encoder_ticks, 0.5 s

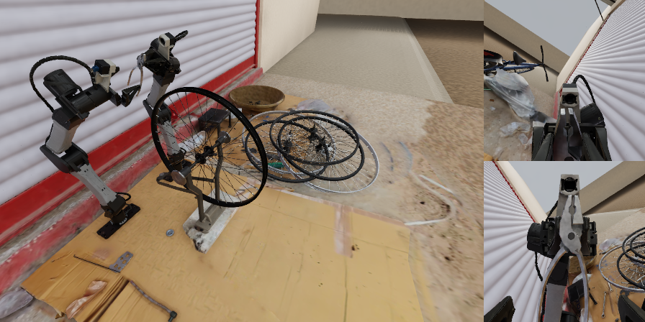R joints 12 67 113 -14 -68 63, 128 -24 649, 12 97 20, 85 0 -53, 92. L joints -9 79 129 -9 64 -73, 167 30 698, 19 -94 29, -84 0 55, 25. Camera 837 -520 887, -37 70 -61, 88 47 0
2185,2814,3335,1893,1274,2760,92,1949,2944,3515,1947,2776,1217,25

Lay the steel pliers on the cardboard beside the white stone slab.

2201,2814,3340,1867,1289,2745,92,1949,2945,3521,1947,2769,1216,0
